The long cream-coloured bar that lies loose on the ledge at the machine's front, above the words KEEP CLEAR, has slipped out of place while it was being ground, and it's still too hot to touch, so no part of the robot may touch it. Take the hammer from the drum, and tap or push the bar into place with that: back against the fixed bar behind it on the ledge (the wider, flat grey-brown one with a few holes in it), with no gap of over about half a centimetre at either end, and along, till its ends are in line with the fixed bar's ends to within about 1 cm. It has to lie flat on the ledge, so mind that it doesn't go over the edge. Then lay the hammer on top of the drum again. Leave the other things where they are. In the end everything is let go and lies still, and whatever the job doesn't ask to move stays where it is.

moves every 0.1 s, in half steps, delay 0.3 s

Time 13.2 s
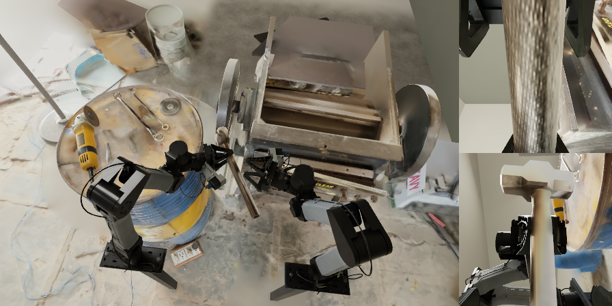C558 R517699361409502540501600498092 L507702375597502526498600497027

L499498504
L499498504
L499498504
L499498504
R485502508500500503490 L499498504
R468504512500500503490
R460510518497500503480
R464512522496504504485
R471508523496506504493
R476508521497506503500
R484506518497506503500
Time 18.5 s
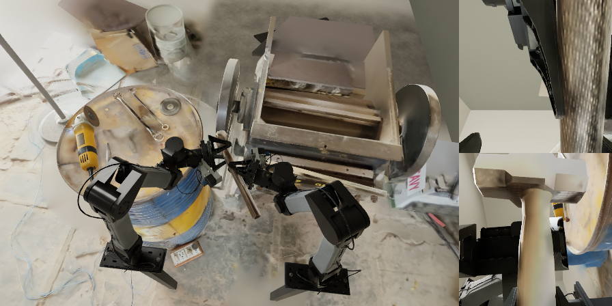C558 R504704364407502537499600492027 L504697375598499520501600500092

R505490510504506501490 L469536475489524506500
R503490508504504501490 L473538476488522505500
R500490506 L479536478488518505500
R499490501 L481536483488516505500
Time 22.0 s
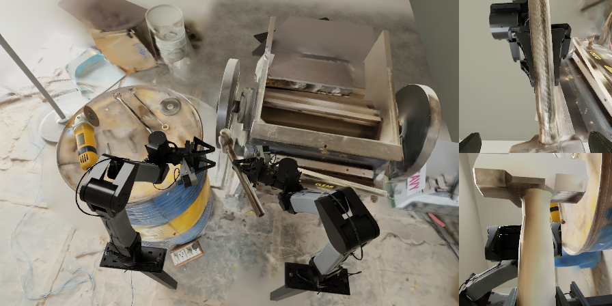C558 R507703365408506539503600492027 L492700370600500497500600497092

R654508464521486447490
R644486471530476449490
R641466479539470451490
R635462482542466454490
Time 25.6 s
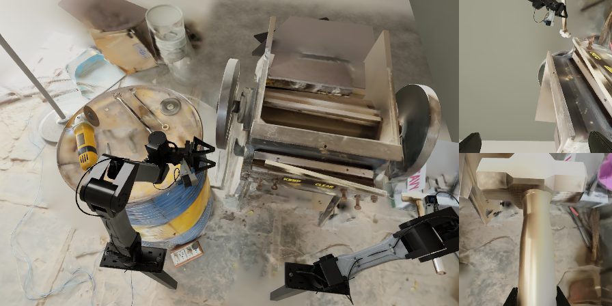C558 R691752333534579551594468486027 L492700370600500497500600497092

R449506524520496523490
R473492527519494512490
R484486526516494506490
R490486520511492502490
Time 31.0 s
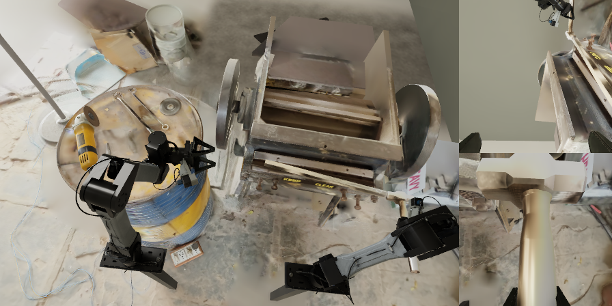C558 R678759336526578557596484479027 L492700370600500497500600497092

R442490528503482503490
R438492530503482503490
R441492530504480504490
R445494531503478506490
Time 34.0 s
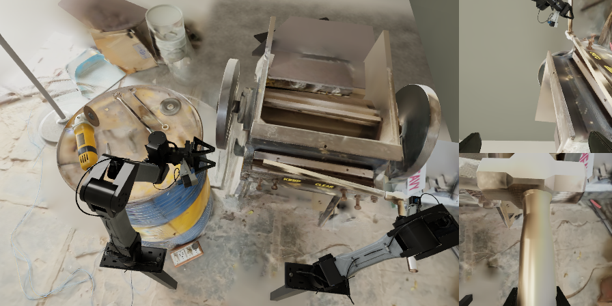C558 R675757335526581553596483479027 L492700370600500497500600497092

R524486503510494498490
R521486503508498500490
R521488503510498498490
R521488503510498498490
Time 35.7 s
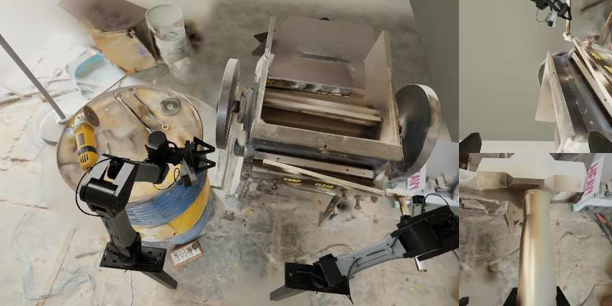C558 R677755337520578560598485488027 L492700370600500497500600497092

R504502493
R503502494
R501502496
R501502496
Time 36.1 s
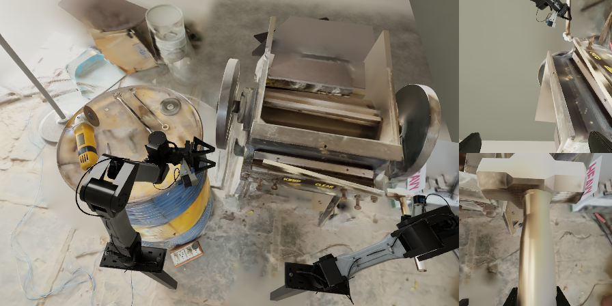C558 R678755337521578560598485486027 L492700370600500497500600497092

hold
hold
hold
hold
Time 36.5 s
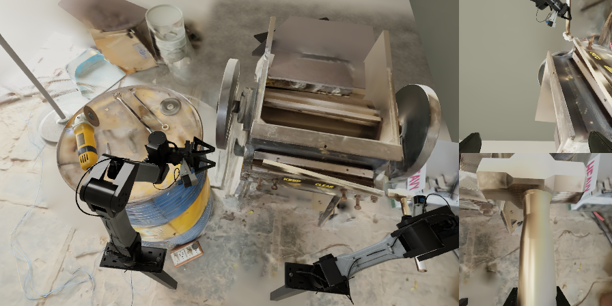C558 R678755337521578559598484485027 L492700370600500497500600497092

hold
R492502500
R485504502
R485504502
R475506501
R468508503
R470506503
R475502501
R478496504
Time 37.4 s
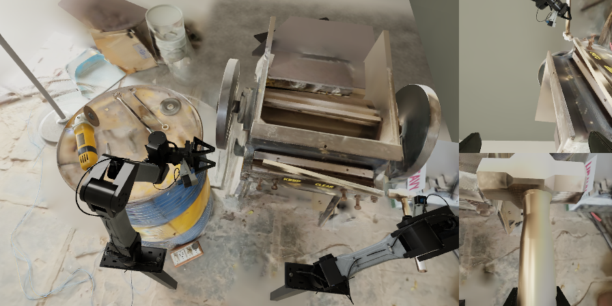C558 R679755337523577559597483485027 L492700370600500497500600497092

R479494505
R481492507
R482490508
R483488507
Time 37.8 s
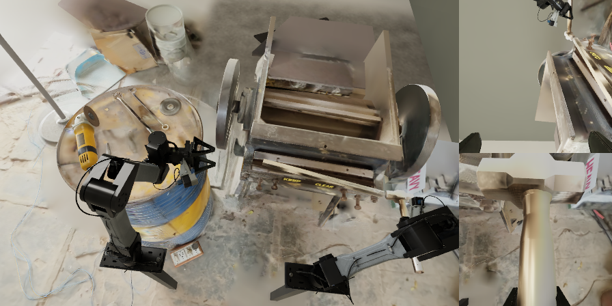C558 R677757336522578558597484484027 L492700370600500497500600497092

R485488508
R483488507
R485488508
R489484509
R491484510
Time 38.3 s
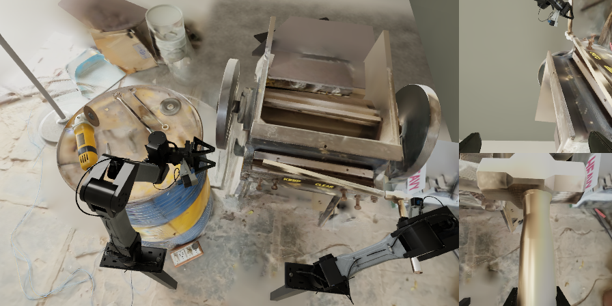C558 R676758336522578558597485483027 L492700370600500497500600497092

R492488509501494499490
R492490509503494500490
R492492509504494501490
R493494507504494501490
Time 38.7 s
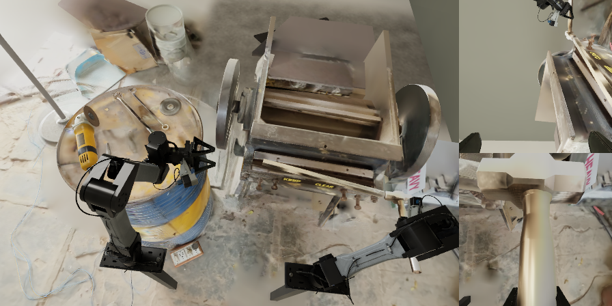C558 R676758335523579556597484482027 L492700370600500497500600497092

R495496509504496501490
R495496509
R495496509
R495496509
R495498509
R495498509
R495496509
R496496507
R496496507
R496496507
R488496511
R482494514
R475492515
R468494517506496503490
R464498519506496505490
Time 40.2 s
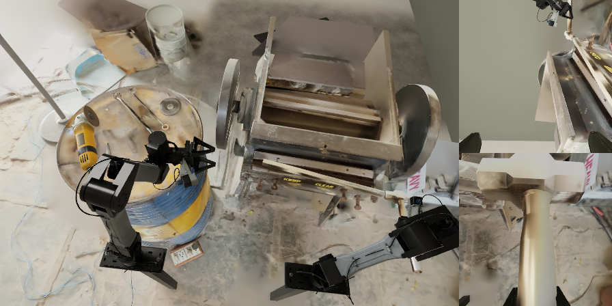C558 R676757335524579556597483483027 L492700370600500497500600497092

R463502520506496505490
R466504520506496508490
R466506520506498508490
R464508519508498510490
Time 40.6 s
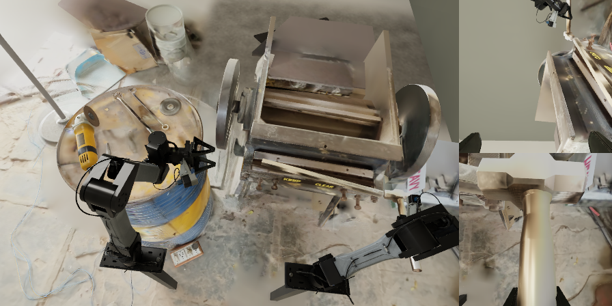C558 R674755336526579555597480483027 L492700370600500497500600497092

R463510517508498510490
R461512519508496510490
R460512520508496510490
R463512520506496511490
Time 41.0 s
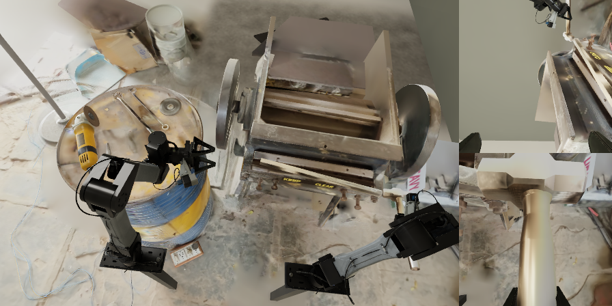C558 R672754337527579555596479483027 L492700370600500497500600497092

R467514519506496511490
R470516516506494511490
R471516514506496511490
R471516514506496511490
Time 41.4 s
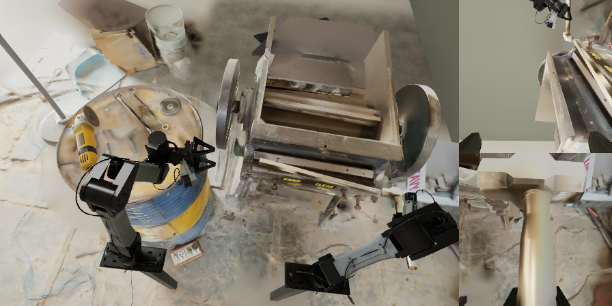C558 R671753338527579555596479483027 L492700370600500497500600497092

R471516514506496511490
R472516513506494511490
R475514513505494510490
R476512511505494510490
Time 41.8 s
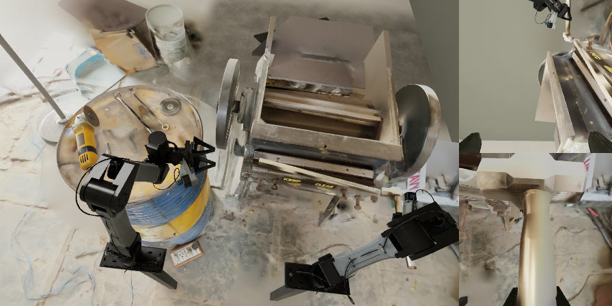C558 R671753338527579555596479482027 L492700370600500497500600497092

R476512511503494508490
R478512510505494507490
R478512510505492507490
R478512510505492507490
R481512509505492507490
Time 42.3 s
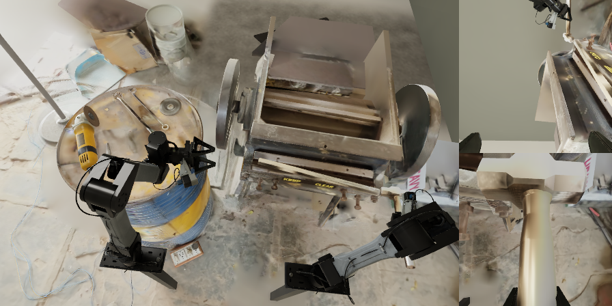C558 R670754338527579556596480481027 L492700370600500497500600497092

R481512509505492507490
R481512509505492507490
R481512509505492507490
R481512509505492507490
R481512509505492507490
R481512509505492507490
R481512509505492507490
R481512509505492507490
R478516510505492507490
R478520510505492507490
R474522511503492508490
R468524512503492508490
R465524512503494508490
R461524513503494508490
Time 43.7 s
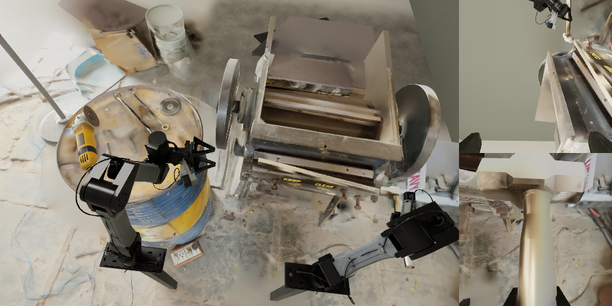C558 R670754339527578556596480481027 L492700370600500497500600497092

R461522510500494508490
R461520508500492508490
R465518506500492508490
R472518504499492507490
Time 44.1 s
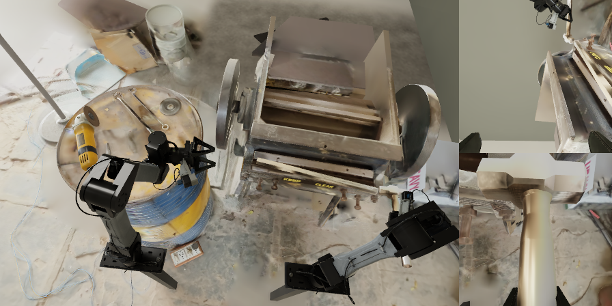C558 R668754340527577557596480481027 L492700370600500497500600497092

R477516501499494507490
R480514501500494506490
R480514501500494506490
R480516501500494506490
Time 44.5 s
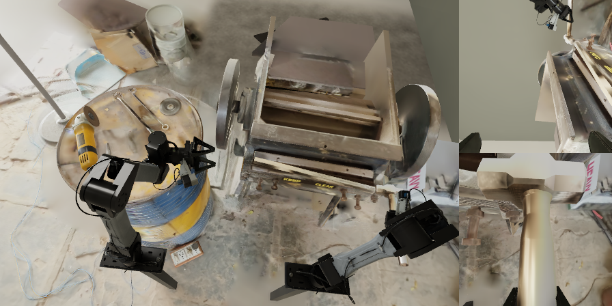C558 R666755341526578557596481481027 L492700370600500497500600497092

R480516501500494506490
R480516501500494506490
R480516501500494506490
R480516501500494506490
R480516501500494506490
R480516501500494506490
R480516501500494506490
R494510497500494506490
R510504492500494506490
R523494486500494506490
R540484480500494503490
R535464467501494499490
R529444456504496496490
R508438461504500493490
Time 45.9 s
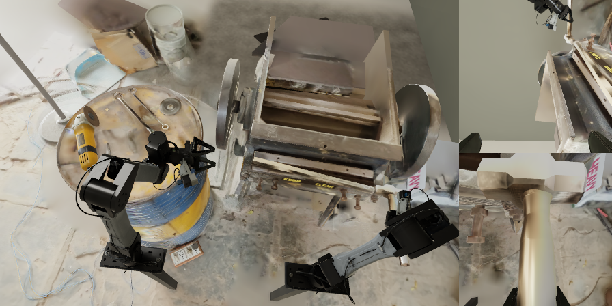C558 R666754340522579557597485483027 L492700370600500497500600497092

R491432471504500490490
R467442489499506489490
R439456496494510495490
R410476505489512501490
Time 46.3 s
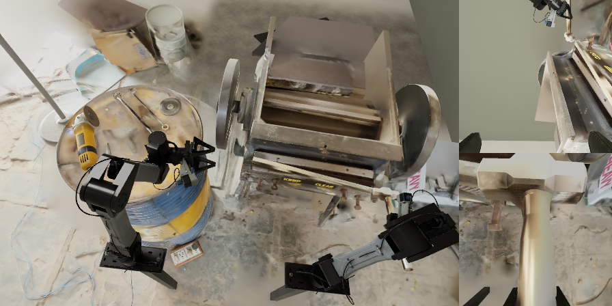C558 R661752337514581557599492488027 L492700370600500497500600497092

R398490502486518506490
R401496499483524507490
R411496497482528505490
R419492503482532502490
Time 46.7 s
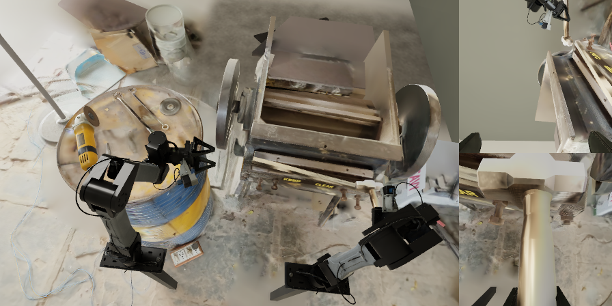C558 R640744341508580559600492497027 L492700370600500497500600497092

R422492505480534501490
R434494508482536500490
R447496511483540498490
R478508510484542494490
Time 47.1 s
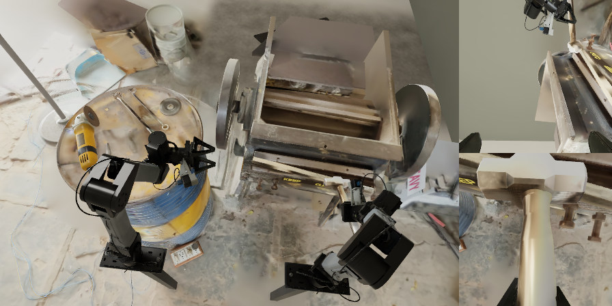C558 R612743345497584554600501504027 L492700370600500497500600497092

R502518513487544488490
R533534514491546481490
R552546520493544478490
R569542528492542476490
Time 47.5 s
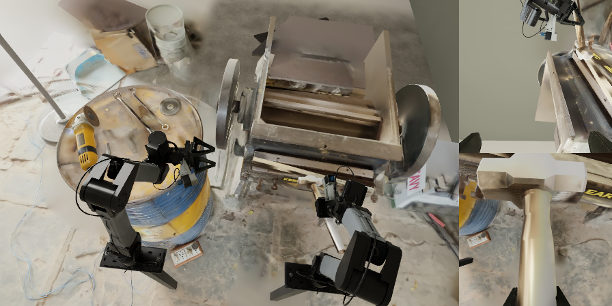C558 R590743346488587549599510507027 L492700370600500497500600497092

R579536529489538476490
R583524521490536475490
R585510525496532472490
R585498528500530470490
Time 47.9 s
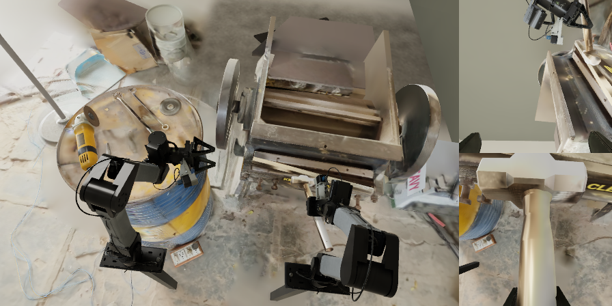C558 R584749348487587547599513502027 L492700370600500497500600497092

R582498528500528470490
R582500526499528472490
R582500526499528472490
R578496522499526472490
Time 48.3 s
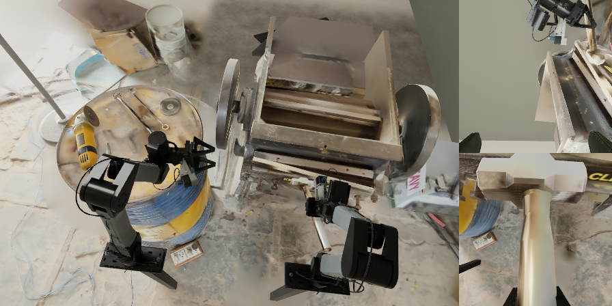C558 R584751348488588545599514500027 L492700370600500497500600497092

R570490520500524473490
R560488517502520474490
R546494509500514479490
R532502497496510483490
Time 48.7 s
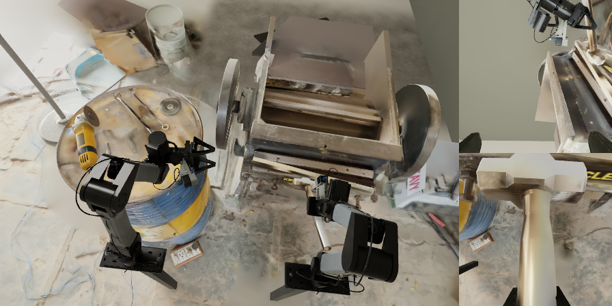C558 R587752349492589545599511495027 L492700370600500497500600497092

R522506490495506488490
R517506491495504490490
R511504494497502494490
R505504494
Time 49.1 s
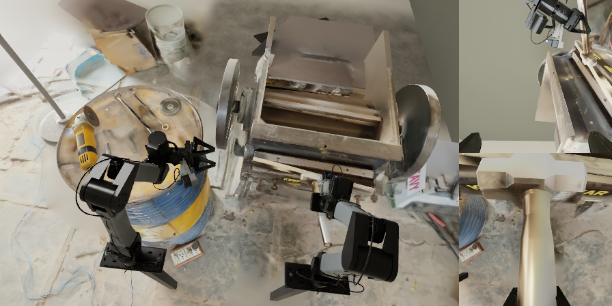C558 R592750352500588547599505490027 L492700370600500497500600497092

R503504494
R498502496
R498502496
R498502496
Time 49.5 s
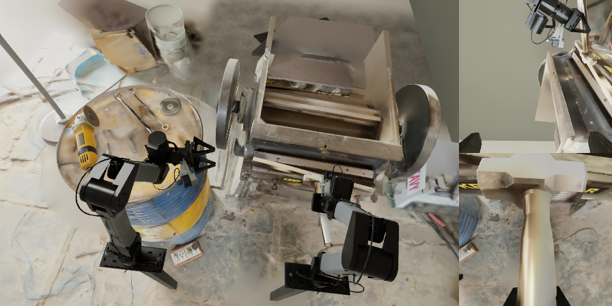C558 R593751352504589546599502488027 L492700370600500497500600497092

hold
hold
R504504504
R509506508
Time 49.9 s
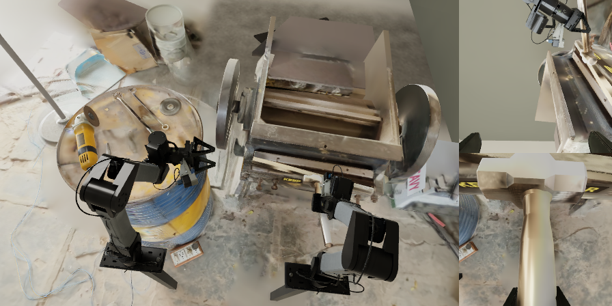C558 R593751351504589546599502488027 L492700370600500497500600497092

R514506515
R514500526
R513490539
R511484545508498500490
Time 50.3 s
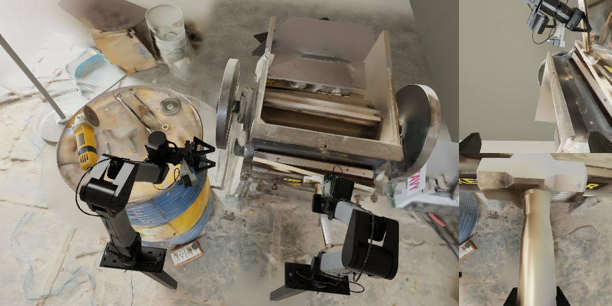C558 R594752350504590544599501488027 L492700370600500497500600497092

R511484545508498500490
R511484550510500501490
R511482556511500499490
R511480559514500499490
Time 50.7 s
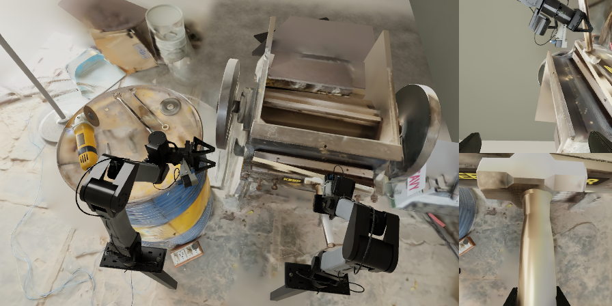C558 R596754351504591541599501488027 L492700370600500497500600497092

R512476562515500498490
R513472566515500498490
R513470566518500498490
R513468566518502498490
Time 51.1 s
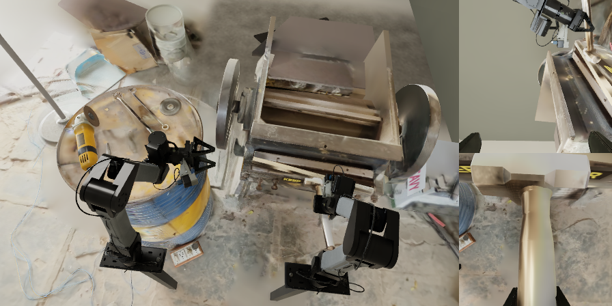C558 R596755350503592538599502489027 L492700370600500497500600497092

R513468566521502498490
R515468567521502498490
R513468566521502498490
R512466567521500498490
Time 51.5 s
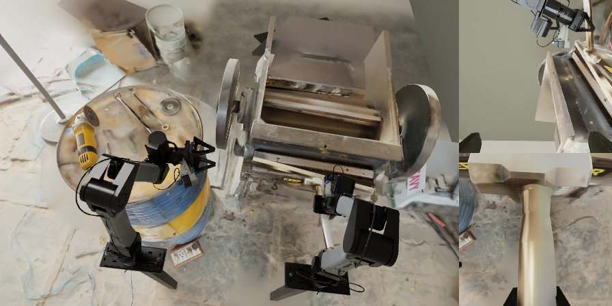C558 R596756350502593537599502489027 L492700370600500497500600497092

R512466567521500498490
R512466567521500498490
R512466567521500498490
R512466567521500498490
R512466567521500498490
R512466567521500498490
R512466567521500498490
R500500500500500500490
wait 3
R499492504510502498490
R497486503518504495490
R497470506518504495490
R499450513514504496490
R499454513510504498490
R501468514508502500490
R501486517508502500490
R501494517508502500490
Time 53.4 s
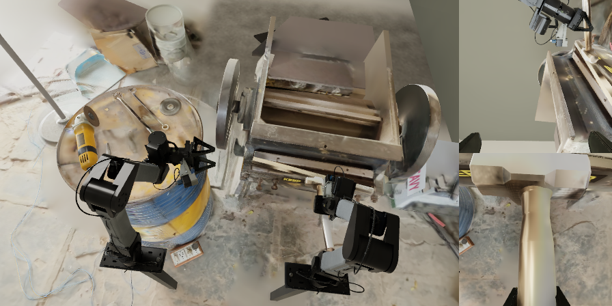C558 R596754350505591541599501488027 L492700370600500497500600497092

R501502514508500500490
R499510507
R494522495
R489528488494500503490
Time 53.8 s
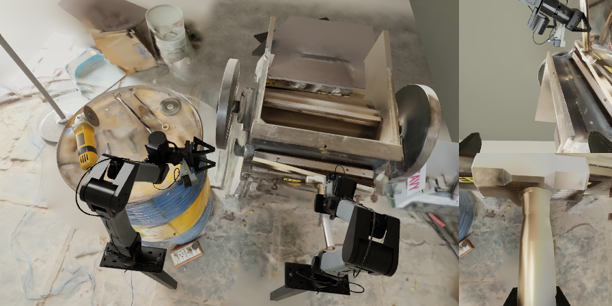C558 R597752351506590544599500487027 L492700370600500497500600497092

R489524488494500503490
R488524486
R491528486
R492526485
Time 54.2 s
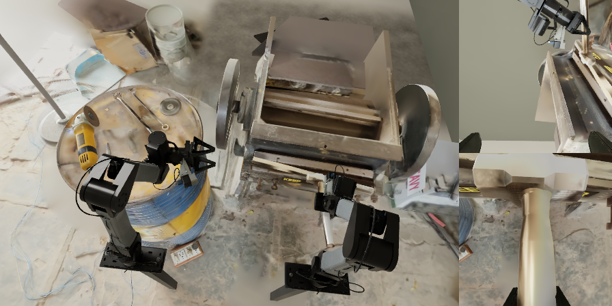C558 R597753353506589546599500487027 L492700370600500497500600497092

R489524482494500503490
R489522482494500503490
R489520482494500503490
R489520482494500503490
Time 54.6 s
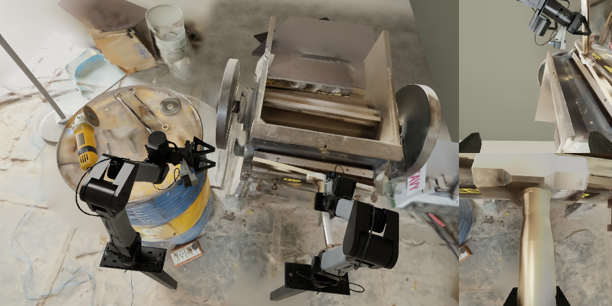C558 R598754354506588546599500487027 L492700370600500497500600497092

R489520482494500503490
R492518482494500503490
R492514482494500503490
R492514485494500503490
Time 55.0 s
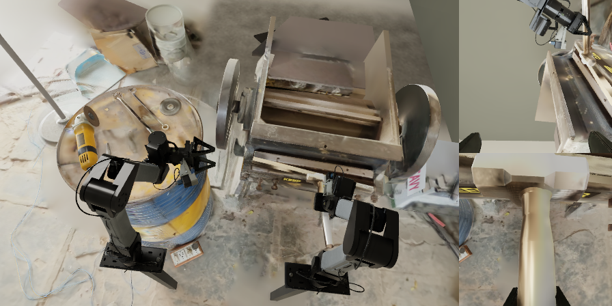C558 R598754354506588546599500487027 L492700370600500497500600497092

R492512485494500503490
R492512485494500503490
R492512485493500502490
R494510486493500502490
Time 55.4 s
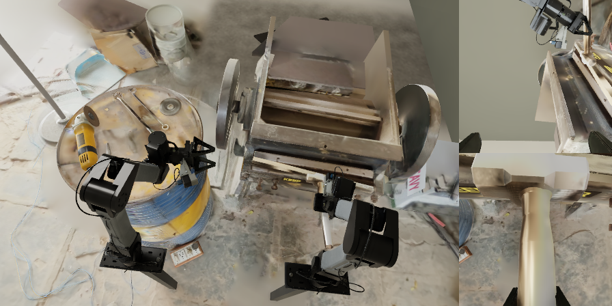C558 R597755354506588547599500487027 L492700370600500497500600497092

R494510486493500502490
R495510488493500502490
R495510488494498500490
R495508488
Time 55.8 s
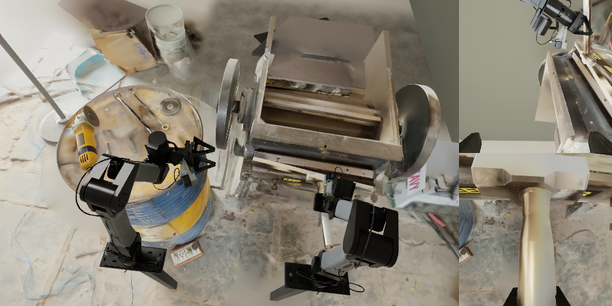C558 R597755354506588547599500486027 L492700370600500497500600497092

R497508489
R497506489
R498504493
R498504496
